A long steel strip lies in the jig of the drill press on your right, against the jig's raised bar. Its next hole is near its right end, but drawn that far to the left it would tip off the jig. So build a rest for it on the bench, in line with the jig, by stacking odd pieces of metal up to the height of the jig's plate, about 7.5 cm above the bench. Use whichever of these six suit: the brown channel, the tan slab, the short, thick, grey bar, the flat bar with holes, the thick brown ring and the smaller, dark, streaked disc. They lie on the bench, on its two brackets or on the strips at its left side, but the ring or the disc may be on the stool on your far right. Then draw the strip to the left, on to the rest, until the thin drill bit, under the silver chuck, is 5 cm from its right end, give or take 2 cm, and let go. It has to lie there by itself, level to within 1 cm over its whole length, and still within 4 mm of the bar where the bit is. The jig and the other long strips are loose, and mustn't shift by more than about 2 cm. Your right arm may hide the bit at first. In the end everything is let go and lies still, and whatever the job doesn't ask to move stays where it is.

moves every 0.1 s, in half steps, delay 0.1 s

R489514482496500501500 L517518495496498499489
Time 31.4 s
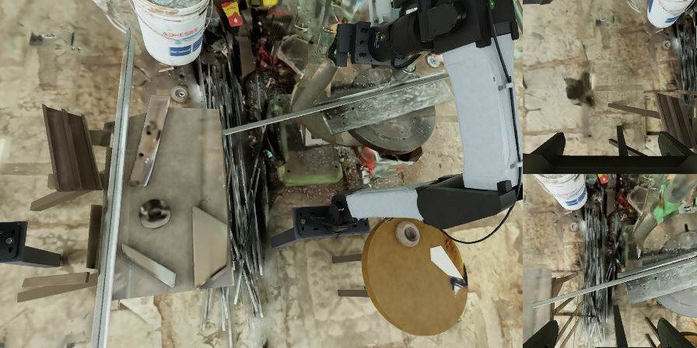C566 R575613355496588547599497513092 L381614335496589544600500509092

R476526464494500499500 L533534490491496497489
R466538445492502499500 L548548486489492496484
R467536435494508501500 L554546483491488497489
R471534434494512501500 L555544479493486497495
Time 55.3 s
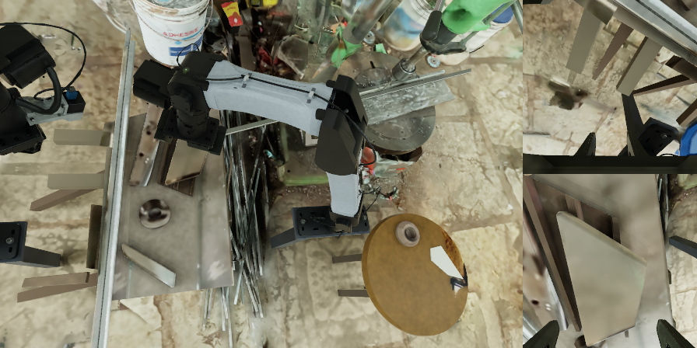C566 R502671321503600499599497483091 L431657310499600499556500417032

R461500423500482502500
R461502423500484500500
R456500418500482500500
R463498435500488502500
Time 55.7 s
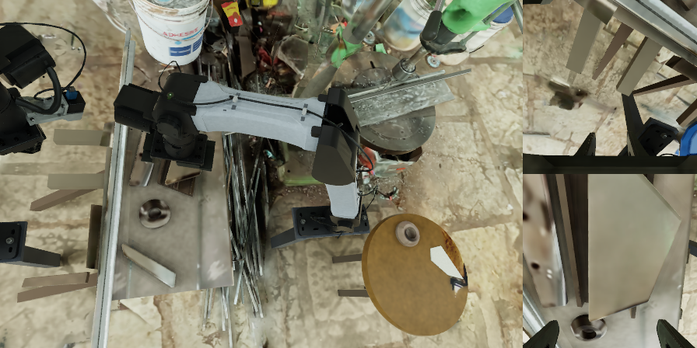C566 R497671310503600499600497495091 L431657310499600499556500417032

R463500437500488502500
R465498439500488502500
R465500435500488502500
R469500438500490500500
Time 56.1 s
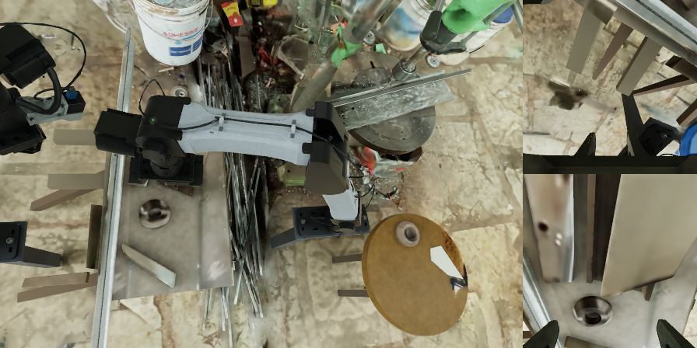C566 R492671300502600499600498505091 L431657310499600499556500417032

R474498452500492500500
R475498462
R480498467500496502500
R483498468
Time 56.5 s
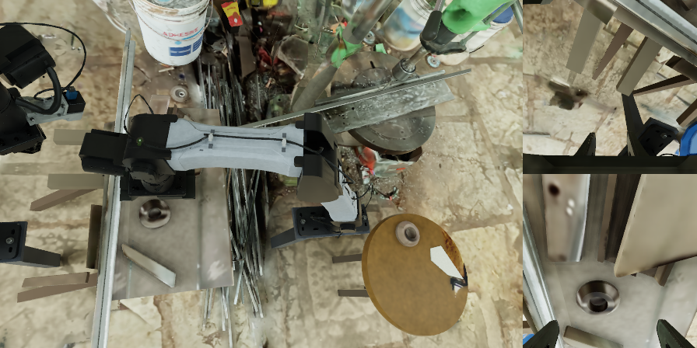C566 R489672293503600499599497510091 L431657310499600499556500417032

R483498470500496502500
R483498470
R485500472500496500500
R485500472
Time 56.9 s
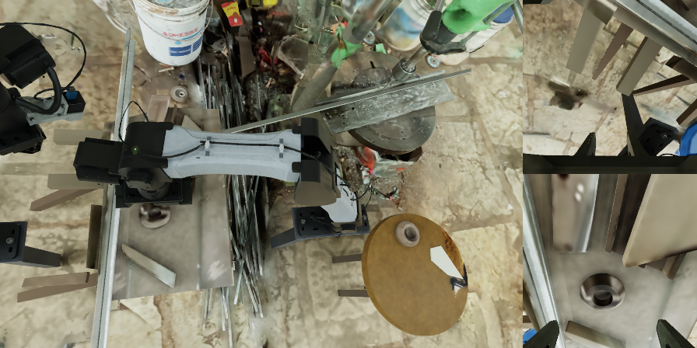C566 R488672290502600500599498513091 L431657310499600499556500417032

R486500478
R489498482
R491498485
R492498487
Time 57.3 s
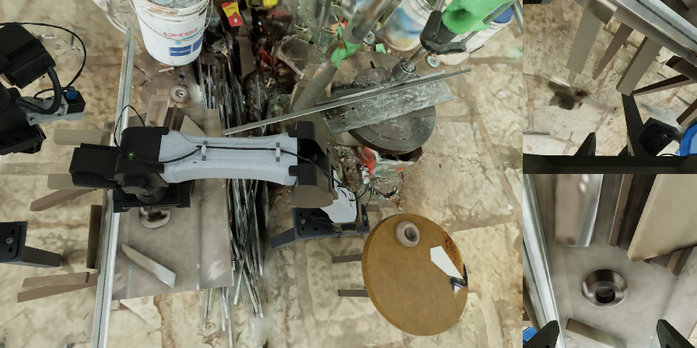C566 R487672289503600500599497514091 L431657310499600499556500417032

R492498487
R492498487
R494498489
R497500492
hold
